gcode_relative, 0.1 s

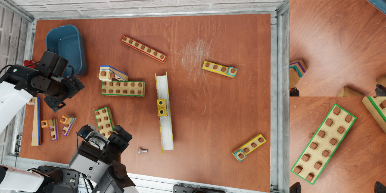R 210 29 127, 28 35 -89, 80 -60 2, 93. L 357 226 91, -11 12 -99, 73 -66 -16, 93. Camera 318 -181 696, 9 17 -98, 7 -98 -17

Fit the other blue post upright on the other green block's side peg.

T1 G91 G1 X-1.8 Y2.4 Z-5.0 A-0.7 B0.8 C-2.2 S93.9
T2 G91 G1 X-3.9 Y10.3 Z-0.7 A0.7 B1.2 C-2.3 S93.5
